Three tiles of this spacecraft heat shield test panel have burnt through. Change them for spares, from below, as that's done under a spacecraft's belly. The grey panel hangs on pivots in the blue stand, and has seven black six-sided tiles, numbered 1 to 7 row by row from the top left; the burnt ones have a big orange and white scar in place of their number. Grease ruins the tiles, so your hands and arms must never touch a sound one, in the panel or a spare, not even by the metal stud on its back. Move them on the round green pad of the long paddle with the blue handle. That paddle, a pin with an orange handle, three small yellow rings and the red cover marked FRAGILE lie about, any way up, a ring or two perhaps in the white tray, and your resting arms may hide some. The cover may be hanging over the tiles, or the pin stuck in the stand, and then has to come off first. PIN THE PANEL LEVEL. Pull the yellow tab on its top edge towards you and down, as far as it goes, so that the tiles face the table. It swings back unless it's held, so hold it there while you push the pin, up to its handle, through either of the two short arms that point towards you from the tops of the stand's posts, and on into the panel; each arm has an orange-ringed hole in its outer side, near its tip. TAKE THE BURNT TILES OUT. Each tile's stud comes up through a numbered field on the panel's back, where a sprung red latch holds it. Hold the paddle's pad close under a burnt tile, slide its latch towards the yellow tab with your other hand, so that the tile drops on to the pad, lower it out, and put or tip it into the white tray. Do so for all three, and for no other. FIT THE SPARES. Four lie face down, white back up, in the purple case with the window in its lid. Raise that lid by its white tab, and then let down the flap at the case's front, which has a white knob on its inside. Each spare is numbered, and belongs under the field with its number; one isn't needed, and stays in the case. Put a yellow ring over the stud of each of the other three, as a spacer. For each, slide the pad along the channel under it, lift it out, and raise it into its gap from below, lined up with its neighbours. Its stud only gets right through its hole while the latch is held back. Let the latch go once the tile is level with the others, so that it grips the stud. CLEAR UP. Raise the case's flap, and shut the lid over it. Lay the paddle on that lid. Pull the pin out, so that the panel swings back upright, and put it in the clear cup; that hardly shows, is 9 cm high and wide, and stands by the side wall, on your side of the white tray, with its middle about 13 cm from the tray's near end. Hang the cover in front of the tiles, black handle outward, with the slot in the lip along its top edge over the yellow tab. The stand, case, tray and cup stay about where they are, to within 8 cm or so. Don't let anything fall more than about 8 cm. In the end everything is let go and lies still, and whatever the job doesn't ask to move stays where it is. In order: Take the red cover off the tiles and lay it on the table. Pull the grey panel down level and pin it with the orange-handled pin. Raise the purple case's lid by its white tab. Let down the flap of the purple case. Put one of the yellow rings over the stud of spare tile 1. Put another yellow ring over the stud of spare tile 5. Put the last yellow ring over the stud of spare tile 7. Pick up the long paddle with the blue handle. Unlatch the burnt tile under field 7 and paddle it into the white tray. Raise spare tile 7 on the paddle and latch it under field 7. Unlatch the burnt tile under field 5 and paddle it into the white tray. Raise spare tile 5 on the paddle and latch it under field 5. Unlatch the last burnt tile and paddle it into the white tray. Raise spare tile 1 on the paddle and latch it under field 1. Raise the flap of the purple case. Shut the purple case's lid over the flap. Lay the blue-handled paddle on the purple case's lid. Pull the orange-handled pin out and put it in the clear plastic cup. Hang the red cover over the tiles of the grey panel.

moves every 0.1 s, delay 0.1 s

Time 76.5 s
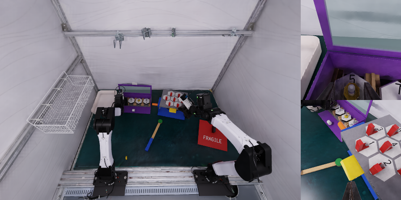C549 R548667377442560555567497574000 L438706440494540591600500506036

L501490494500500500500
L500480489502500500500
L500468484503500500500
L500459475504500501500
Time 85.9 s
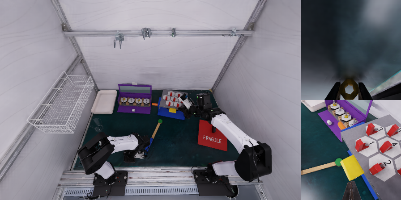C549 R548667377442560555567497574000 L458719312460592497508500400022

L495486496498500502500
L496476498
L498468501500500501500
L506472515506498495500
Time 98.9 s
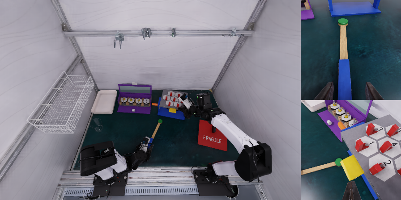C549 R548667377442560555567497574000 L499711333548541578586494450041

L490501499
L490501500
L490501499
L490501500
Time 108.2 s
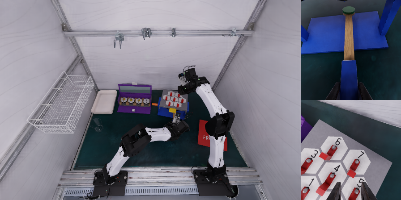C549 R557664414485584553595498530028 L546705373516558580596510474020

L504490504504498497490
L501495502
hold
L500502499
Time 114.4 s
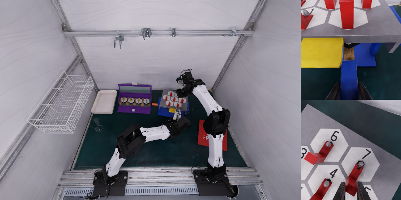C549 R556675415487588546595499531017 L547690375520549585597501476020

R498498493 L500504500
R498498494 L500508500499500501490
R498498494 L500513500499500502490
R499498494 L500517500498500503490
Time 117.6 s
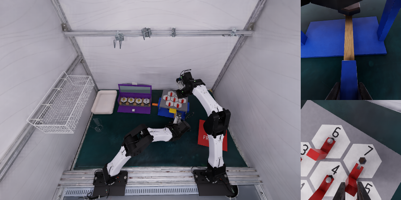C549 R556675413488589545595498531017 L548706375515555582597509476020

hold
R502498503 L497500497
R504498506501500501500 L495499494
R503497510502501501500 L489501485501500499490
R501496515504501501500 L484501478501499498490
R500496517505501501500 L480498469503499495490
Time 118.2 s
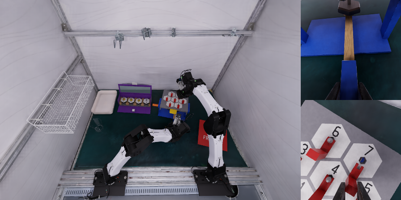C549 R557675411488590542595498531017 L546708372514556582596511476020

R499496519507501502500 L480493467504498491490
R498496521507501502500 L486488476505498490490
R498496521508501502514 L488486477506498489490
R498496521508501502511 L486488476506498489490
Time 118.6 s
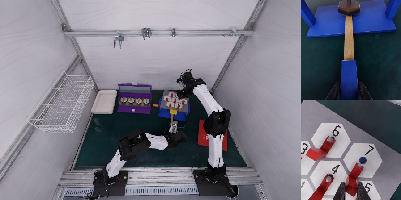C549 R557674411489591541595498531019 L539711361515555582596510476020

R497498520507501502506 L485491479505498491490
R496507515503501502500 L485493475505498491490
R496515510 L484494473505497490490
R497517507 L484495477504497492490
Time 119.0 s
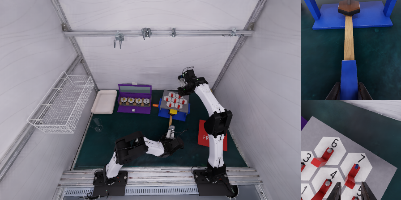C549 R558669415487586549595497530028 L535712352518551584597505476020

R498518505 L480495476504497493490
R499519503496501499500 L476496476504497493490
R500518501496501499500 L478495483503497495490
R500511499 L472494492501495497490
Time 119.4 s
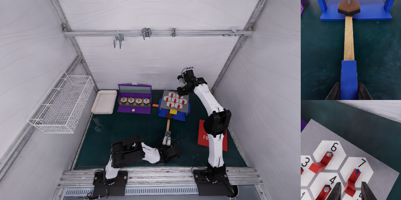C549 R558671416487586548595497530028 L529713343519548585597502477020

R500504498 L465491502500493498490
R500502498 L465493503500494500490
R500502498 L458494508500493502490
R500502498 L454497510499492503490
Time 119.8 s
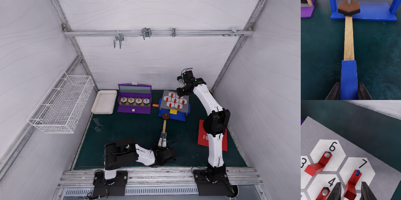C549 R558673417487587548595498530028 L523711341519548586598499479020

L451499510498492503490
L451497513498492503490
L453496515497492504490
L453498515497493504490
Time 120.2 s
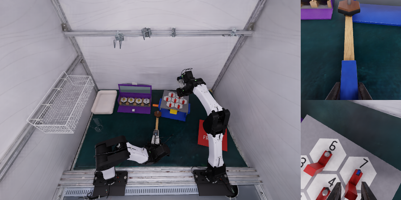C549 R557674416487587547595498530028 L509708346510548587599498489020

L455497516496494505490
L456497515495495505490
L459495515495495505490
L460494515495496505490
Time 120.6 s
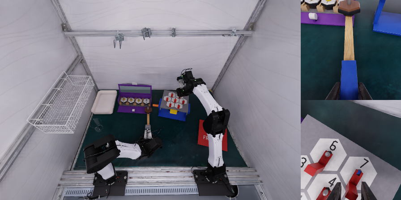C549 R557674416487587547595498530028 L495704353500548588600498501020

L461494515494496505490
L461495515494497505490
L463494514494497505490
L464493514494498504490
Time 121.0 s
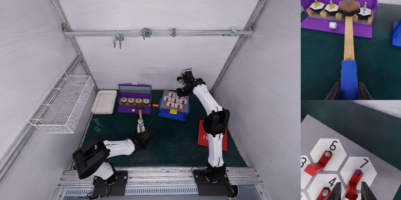C549 R557674416487587547595498530028 L483698361491548587599498511020

L466493514494498504490
L467491517494499503490
L470488519495499502490
L473485521496499501490
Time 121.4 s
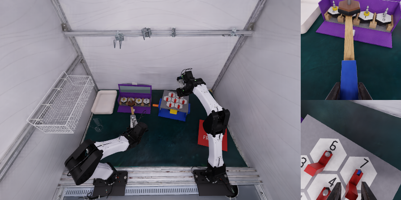C549 R557674416487587547595498530028 L470695367482551584598501520020

L474483523498500499490
L474483524498500499490
L474483525499500499490
L486486518
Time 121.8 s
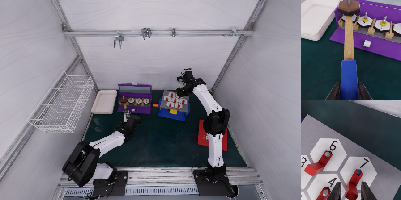C549 R557674416487587547595498530028 L458691374475552582596501528020

L486489519500503499490
L482492521499502499490
L474491528500500498490
L482492523
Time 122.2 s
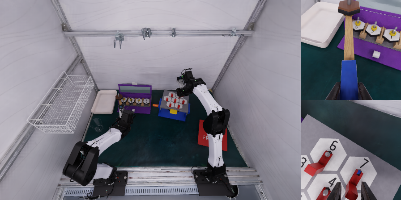C549 R557674416487587547595498530028 L449687380472552581594500533020

L484498523501502499490
L482501525501503499490
L476501531501501499490
L482497526502502499490
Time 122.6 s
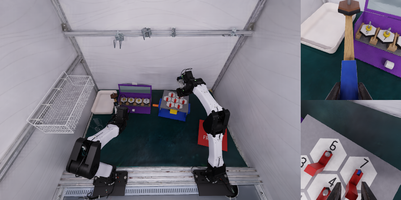C549 R557674416487587547595498530028 L440688385467554578593501538020

L483497526504503498490
L481500527504503498490
L475504531503502498490
L469506532503500499490
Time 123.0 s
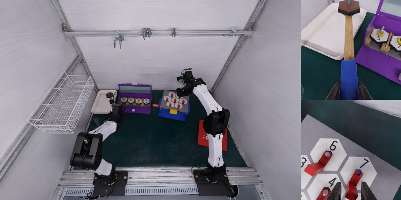C549 R557674416487587547595498530028 L431690391464555576591501542020

L470506531503501499490
L473505530503502500490
L475505525502502501490
L480504521501503502490
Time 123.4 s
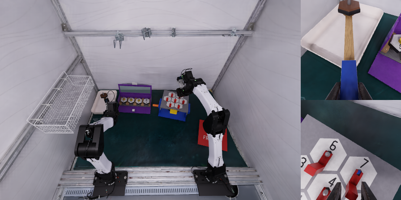C549 R557674416487587547595498530028 L419696398459556572588503548020

L484504517500503502490
L487502515500503502490
L492500513501503501490
L494501511496505506490
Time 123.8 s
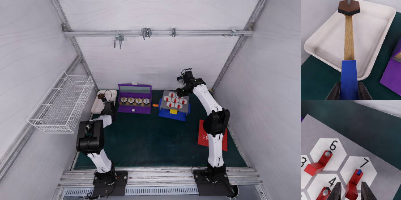C549 R557674416487588547595498530028 L413698400456557569587506550020

L494502511492506510490
L495502509492506510490
L496504505488506512490
L498505502485506515490
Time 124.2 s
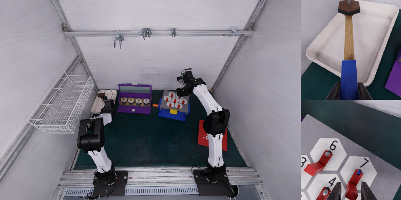C549 R557674416487588547595498530028 L411698403454558567587515547020

L497505503482506518490
L499505503481507519490
L500506502480507520490
L498506500480507520490
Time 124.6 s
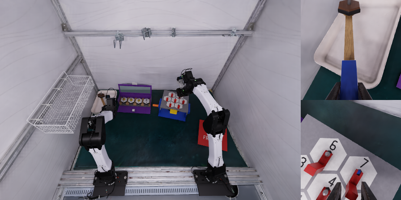C549 R557674416487588547595498530028 L410699404447559561585535540020

L497506500480506520490
L497506500480506520490
L499505503484505516490
L501506504488505511490
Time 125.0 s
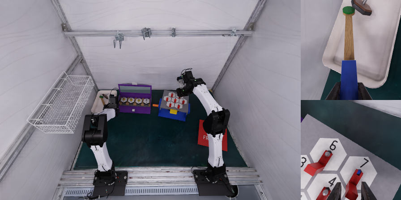C549 R557674416487588547595498530028 L410699404438557554577557529020

L501507502491504506490
L500507501493503503490
L501507500495502502490
L501507501496502501490
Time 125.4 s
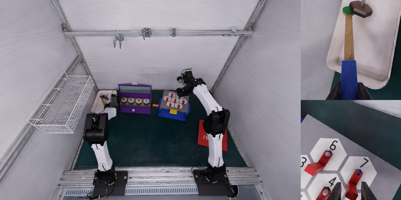C549 R557673416487587547595498530028 L410699405435556552574563524020

L501508501496502501490
L502508501496502500490
L502507501497502500490
L502504500
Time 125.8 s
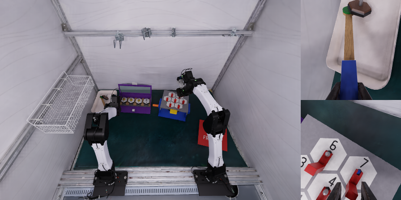C549 R557673416487587547595498530028 L410700405435556551573564522020

L502502501
L501501501
hold
L502501501
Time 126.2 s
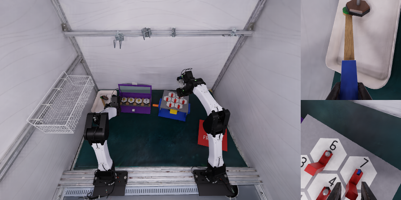C549 R557673416487587547595498530028 L410700405435557551573565520020

L502501501
hold
hold
hold
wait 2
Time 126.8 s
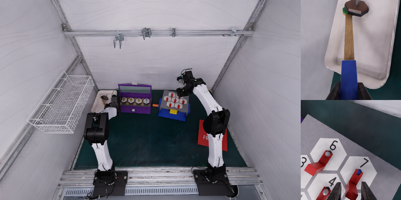C549 R557673416487587547595498530028 L410701405436557551574565520020

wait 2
L500497500505499496490
L500493501510498492490
L501488498516497488490
L501482494520495485490
L503474490523496484490
